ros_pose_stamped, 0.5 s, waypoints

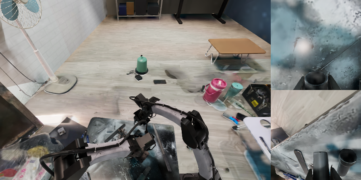R 341 35 61, 0 37 -93, -73 -63 -25, 23. L 157 18 42, 17 -20 -96, -74 -68 1, 29. Camera -84 55 848, 68 -2 -73, -3 -100 0
right_pose: {position: {x: 0.3407, y: 0.0354, z: 0.0614}, orientation: {x: -0.901, y: 0.391, z: 0.074, w: 0.172}}
right_gripper: {position: 0.0226}
left_pose: {position: {x: 0.1568, y: 0.0175, z: 0.0422}, orientation: {x: 0.907, y: -0.399, z: 0.121, w: 0.059}}
left_gripper: {position: 0.0291}

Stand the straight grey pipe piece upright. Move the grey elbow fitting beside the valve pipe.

right_pose: {position: {x: 0.3518, y: 0.0640, z: 0.0718}, orientation: {x: -0.801, y: 0.517, z: 0.238, w: 0.184}}
right_gripper: {position: 0.0000}
left_pose: {position: {x: 0.1529, y: 0.0203, z: 0.0203}, orientation: {x: 0.905, y: -0.404, z: 0.120, w: 0.055}}
left_gripper: {position: 0.0000}
